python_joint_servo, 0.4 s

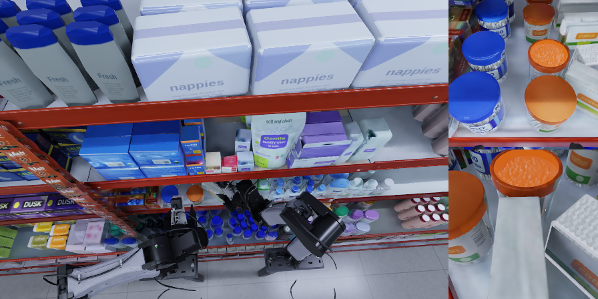R joints 37 90 20 38 -14 -9, 260 27 53, 50 69 -52, 81 -59 0, 24. L joints -73 28 24 -57 -56 -57, 174 160 144, 88 -1 -48, -1 -100 0, 58. Camera -84 11 980, 51 -1 -86, -6 -100 -2
right.servo_j([0.651, 1.576, 0.357, 0.665, -0.246, -0.159])
right.gripper.move(0.024)
left.servo_j([-1.278, 0.487, 0.415, -0.987, -0.984, -0.997])
left.gripper.move(0.058)

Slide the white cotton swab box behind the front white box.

right.gripper.move(0.017)
